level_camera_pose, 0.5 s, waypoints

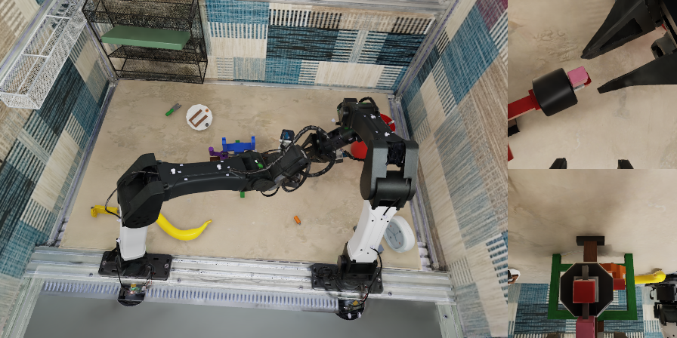R 170 827 519, -72 69 -5, 7 0 -100, 31. L 121 788 446, 40 73 55, 91 -25 -33, 30. Camera 946, 2 87 49, 100 -2 0
R542707380428569495507500400031 L530697362540573555591475467030

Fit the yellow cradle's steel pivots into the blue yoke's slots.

R547701380428570497506502400032
